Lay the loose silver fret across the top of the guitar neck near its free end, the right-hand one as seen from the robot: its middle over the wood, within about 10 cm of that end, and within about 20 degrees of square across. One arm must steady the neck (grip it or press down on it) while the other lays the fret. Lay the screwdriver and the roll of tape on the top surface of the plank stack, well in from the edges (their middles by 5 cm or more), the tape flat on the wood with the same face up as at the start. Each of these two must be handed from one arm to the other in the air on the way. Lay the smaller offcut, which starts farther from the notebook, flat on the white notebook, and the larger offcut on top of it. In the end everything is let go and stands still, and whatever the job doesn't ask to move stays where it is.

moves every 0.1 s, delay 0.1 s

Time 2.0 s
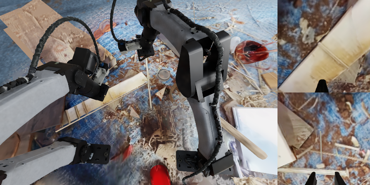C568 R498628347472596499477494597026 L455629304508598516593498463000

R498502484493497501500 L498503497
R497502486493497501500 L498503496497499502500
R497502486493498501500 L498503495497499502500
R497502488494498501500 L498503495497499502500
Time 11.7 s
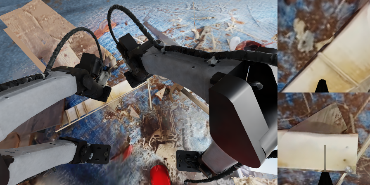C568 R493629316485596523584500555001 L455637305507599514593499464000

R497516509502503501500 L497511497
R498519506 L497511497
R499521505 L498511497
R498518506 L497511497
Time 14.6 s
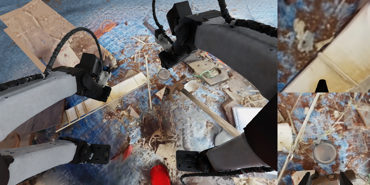C568 R534616330485595527584498555040 L455637305507599514593499464000

R573505510502479504500 L498460497501496493500
R571509513502479504500 L499433498503493486500
R570510516503479505500 L501414499504489479500
R570509517503479505500 L505411493501488474500
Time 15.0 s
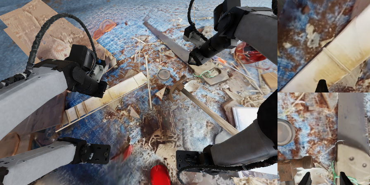C568 R566620336481595525577498564040 L453615309516596524596491472000

R570507516504479505500 L518422497497487469500
R568506515503480505500 L531431503496485464500
R558506511502481506500 L549449521496485462500
R548505507501483506500 L559465538497484461500
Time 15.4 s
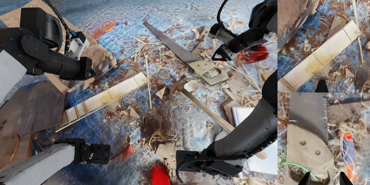C568 R594624345479594526569496572040 L459593315540586531592462486000

R528503501500485506500 L565481552497484463500
R514501498500487507500 L568485563501483465500
R500498495499490507500 L567480571505482466500
R491497495499493507500 L565475576508481466500
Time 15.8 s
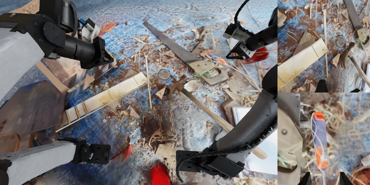C568 R604625346476594525563495577040 L478594331558573535578437502000

R488497494499495507500 L557473571509483469500
R488498495499496506500 L550472565509485472500
R489497496500497506500 L537472551509488477500
R490497497500497506500 L528473540508491482500
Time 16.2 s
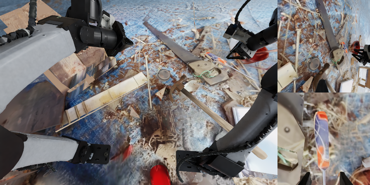C568 R603625346474594523562497579040 L491593346566560545563423510000

R492498498500498505500 L516476526508495487500
R494498499500498503500 L509480517507497492500
R497500499 L504485511506498495500
L503489507505499497500
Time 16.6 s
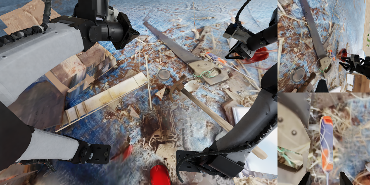C568 R601624345470593523560500580040 L494590351569553550556418511000

L503490506505500497500
L503491506505500498500
L502493505504501498500
L501496503
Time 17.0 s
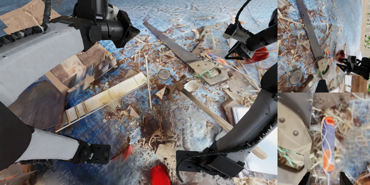C568 R600625345470593523560500580040 L495588352569550552554416509000

L501498501
hold
hold
hold
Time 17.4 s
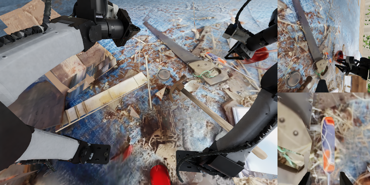C568 R600625345470593523560500580040 L495587352570549552554416508000

hold
hold
hold
hold
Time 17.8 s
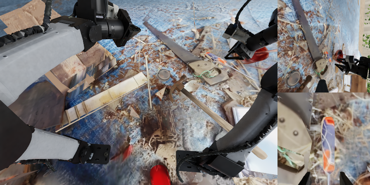C568 R600625345470593523560500580040 L495587352570549551553416507000

R501507503504499496500
R501514504508498493500
R501518504508498493500
R504508507510498492500
R508497514511499492500
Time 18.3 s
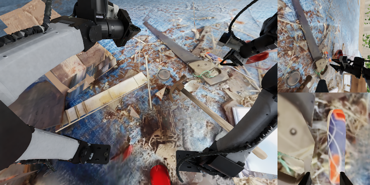C568 R600635343470593523559499581040 L495587352570549551553416507000

R507497512509499493500
R505502509506499495500
R503506505505499496500
R502509503503499496500
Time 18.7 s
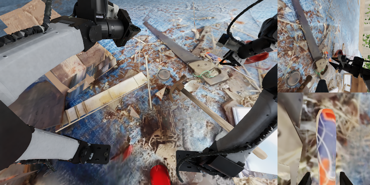C568 R601637346473592529559492580040 L495587352570549551553416507000

R501512502502499497500
R502507502502499497500
R501505501
R500505499
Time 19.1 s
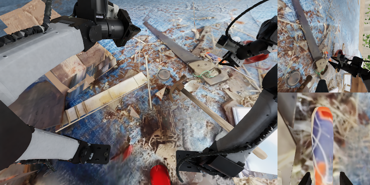C568 R602638347475592531559489580040 L495588352570549551553416507000

R499505498
R499505497
R499504497
hold
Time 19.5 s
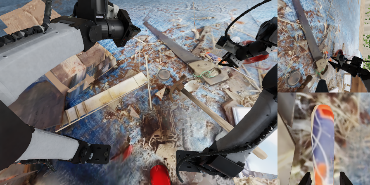C568 R602640347475592530558490581040 L495588352570549551554416507000

hold
R500498501
R500498500
R500498500
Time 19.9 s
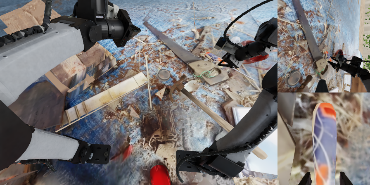C568 R602640347475592530558489581040 L495588352570549551553416507000

R500498500
R500498500
R500498500
hold
hold
hold
R500498500
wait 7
R500498500500500500460
R500498500500500500460
R500499500500500500475
R500498500500500500475
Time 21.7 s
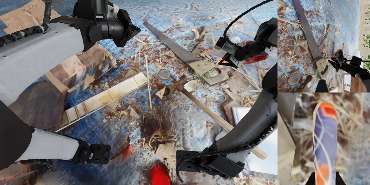C568 R602640347475592530558489581025 L495588352570549551553416507000

R500498500500500500475
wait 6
R500487501 L500500500500499500540
R500476501 L500500500500499500540
R495451501500501501490 L499500501500499500537
R489431502501502502490 L499500501500499500515
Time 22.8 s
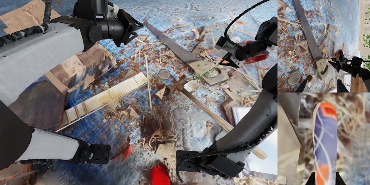C568 R601636346474593527558492581025 L495588352570549551554416507046

R467424499496507509490 L499500501500499500508
R447427494490513518490
R428441488485517526490
R419452483481519531490
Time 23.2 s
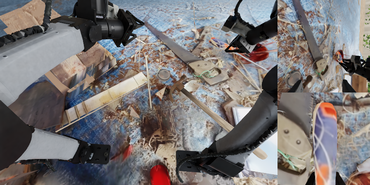C568 R591612347470591527563498577025 L495588352570549552554416508054

R415460480479521533490
R414459483480522533490
R412462486481523533490
R409467487482524533490
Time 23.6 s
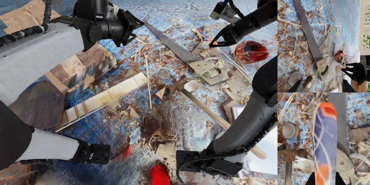C568 R565602341450585517572530563025 L495588352570549552554416508054

R408478488481524533490
R409485493482524532490
R412487500484524532490
R415488505486524531490
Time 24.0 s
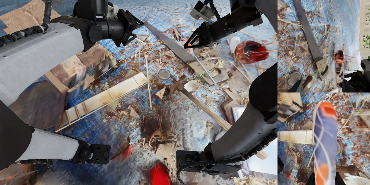C568 R535598332432572511570560538025 L495588352570549552554416508054

R425486509490521529490
R434484512492519526490
R452483517496515522490
R465483518499512518490
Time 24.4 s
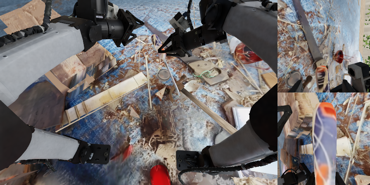C568 R512597329420558515560579513025 L495588352570549552554416508054

R480485517502508513490
R489487514503505509490
R494488512504503507490
R495490509505501506490
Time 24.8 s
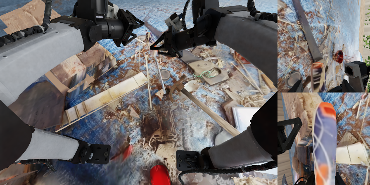C568 R509596331419555520557582507025 L495588352570549552553416508054

R495491507505499505490
R495492506505499505490
R496493506505499504490
R497495505504499503490
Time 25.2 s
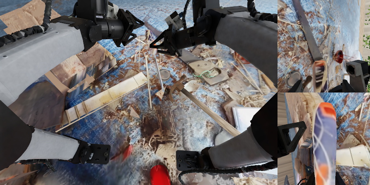C568 R508595333417551521554584509025 L495588352570549552553416508054

R498497503503499501490
hold
hold
hold
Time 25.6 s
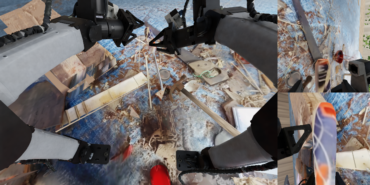C568 R508594333416550522553584511025 L495587352570549552553416508054

hold
L508505501
L516509502
L525516504
L530522506
L525522507
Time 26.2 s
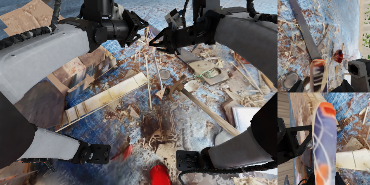C568 R508594333416550522553584512025 L503591353571549551554416507054

L519517508
L509508507
L504503506
L501501505
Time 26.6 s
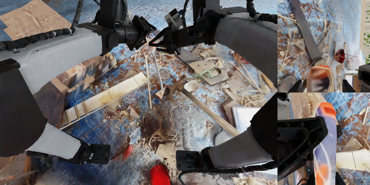C568 R508594333416550522553584512025 L506594353571549551553416507054

L501502504
L501502503
L501503502
L501502502
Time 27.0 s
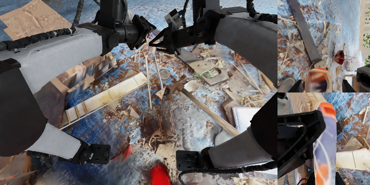C568 R508594333416550521553584512025 L506594354570549552553416508054

hold
hold
L501498501
L501497501
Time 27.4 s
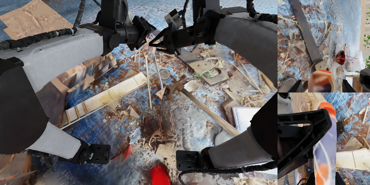C568 R508594333416550521553584512025 L507595354570550551554416508054

L501497501
L500498501
hold
hold
hold
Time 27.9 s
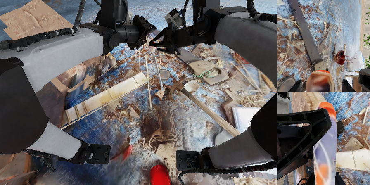C568 R508594333416550522553584512025 L507595354570549552554416508054

L500500500500500500495
L500500500500500500495
L500500500500500500494
L500500500500500500494
L500500500500500500494
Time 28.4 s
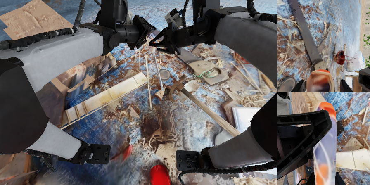C568 R508594333416550522553584512025 L507595354570549552554416508045

L500500500500500500494
L500500500500500500494
L500500500500500500494
L500500500500500500494
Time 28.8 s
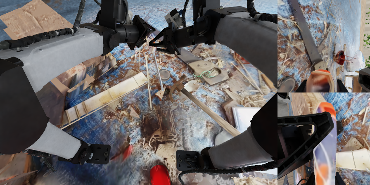C568 R508594333416550522553584512025 L507595354570549552554416508036

L500499500500500500494
L500500500500500500494
L500500500500500500494
L500500500500500500494
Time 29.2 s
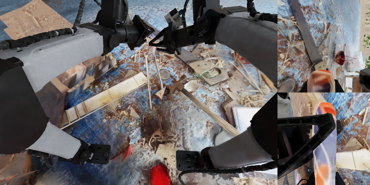C568 R508594333416550522553584512025 L507595355570549552554416508030

L500500500500500500494
L500500500500500500495
L500500500500500500495
L500500500500500500507
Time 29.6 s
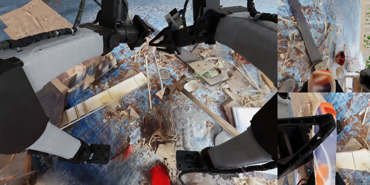C568 R508594333416550522553584512025 L507595355570549552554416508030

hold
hold
hold
R500501499500500500519
R500501499500500500519
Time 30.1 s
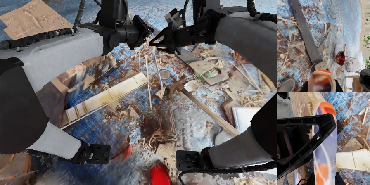C568 R508594333416550522553584512026 L507595355570549552554416508030

R500501499500500501517
hold
L500498499
R500501498
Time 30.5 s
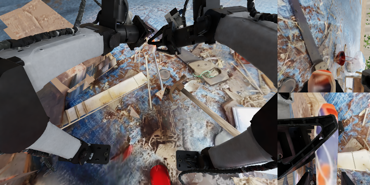C568 R508594334416550522553584513043 L506595355570550552554416508030

R500502498
R500501498
R510494500
R519487503
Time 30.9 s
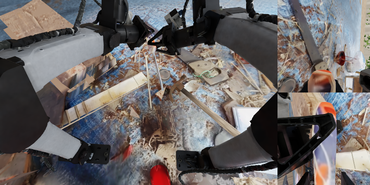C568 R508594333416550522553584512043 L506595355570550552554416508030

R535488503503497495500
R550490504508495490500
R550518495514489480500 L488498502499498503500
R545546484518484472500 L476498504497496505500
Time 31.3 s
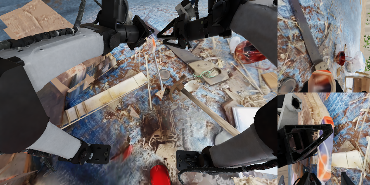C568 R521588336419552526558579522043 L506595355569550552554416509030

R534566478521480464500 L452497508495492511500
R528572477525479460500 L429494513493489515500
R520566483530479459500 L413492514492486519500
R513556491535478459500 L408492511490486521500
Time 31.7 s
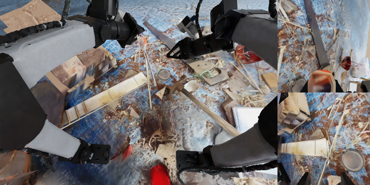C568 R529612327434571522572553545043 L489595360557561555561423521030

R506546501534480463500 L409497505488487523500
R505540507532483467500 L410503502486487524500
R507528513526489474500 L410514501483487524500
R508518514521493480500 L409526501480486524500
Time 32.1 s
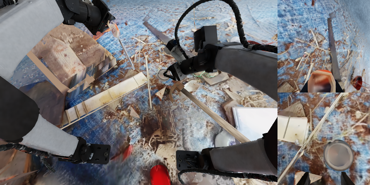C568 R528629322452582531570514570043 L457587366532574560570440538030

R508505516516497487500 L408533500478486524500
R508498514511499491500 L408532499479486523500
R507495511507500494500 L409529499480486523500
R505496507505500495500 L409527499481486523500
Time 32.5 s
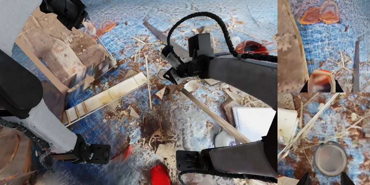C568 R529630325456582537568504573043 L432592370509585552572458555030

R505496505503500496500 L418527498481487522500
R504497504503501496500 L426528496482488520500
R503497503502501497500 L449534491484492514500
R502498502 L467538488487496509500
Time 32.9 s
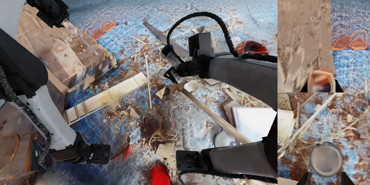C568 R530629326459582539569500573043 L409597374486589543569478569030

L483534487490498505500
L490530489492499504500
L492524492494500503500
L493520494496500503500
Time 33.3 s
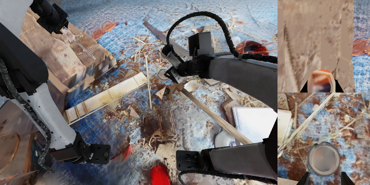C568 R531629326460582540569499572043 L406604372483591538569484570030

L494518494496500502500
L494518493496500502500
L494513494497500502500
L494511493496499502500
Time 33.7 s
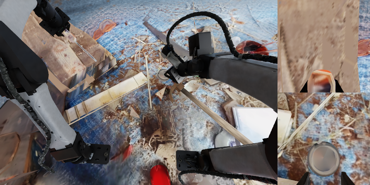C568 R531629326460582540569499572043 L406607372483591537569484570030

L494508493496499502500
L494507493496499502500
L495507493497499502500
L495507493497499502500
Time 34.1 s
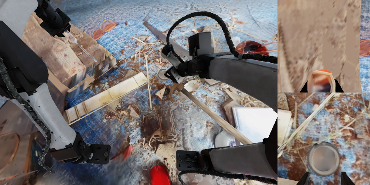C568 R531629326460582540569499572043 L406608372483591537569484570030

L495507493497500501500
L496505494497500501500
L497502496
L499502496
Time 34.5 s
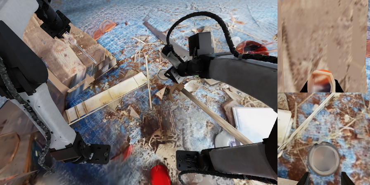C568 R531629326460582540569499572043 L404609371481592536569487571030

L501502497
L501502497
L501500498
hold
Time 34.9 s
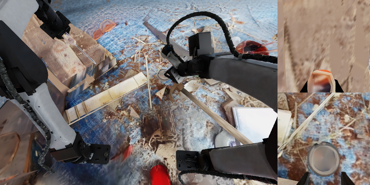C568 R531629326460582540569499572043 L404610371481592535569487571030

hold
hold
R500500500500499501539 L499500501
R500499500500499501539 L498501502
R496506503500500501520 L496502503
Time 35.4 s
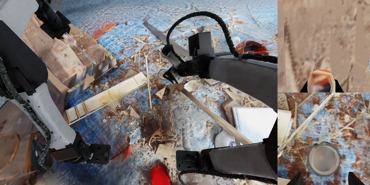C568 R530629326459582540569499573081 L404610371481592535569487571030

R492513506 L495503505
R491519508 L494503506
R492525507 L493504508
R495526506 L496505509
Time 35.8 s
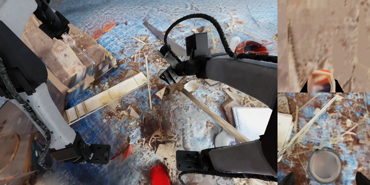C568 R528632328458581540567498574081 L403609370481592534569488571030

R497525505 L498505508
R498524503 L499504507
R498525502 L499504507
R500522499497502499500 L499504507
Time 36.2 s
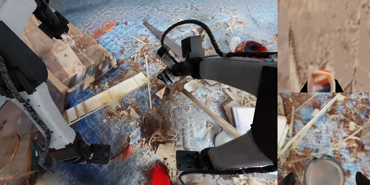C568 R526636331457580541567498574081 L402610371481592534569488571030

R501518497497502499500 L499504507
R503514496497502498500 L500504506
R503513495497502498500 L500504504
R504514494497502498500 L500504502
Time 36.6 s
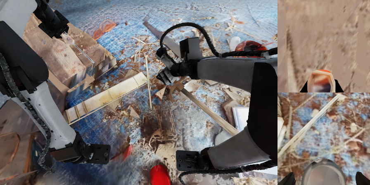C568 R525637331457580542567498574081 L402610372481592535569488571030

R504514494497502498500 L501504501
R504513495497502498500 L501504501
R503508497497501499500 L501504501
R501503499 L501504501
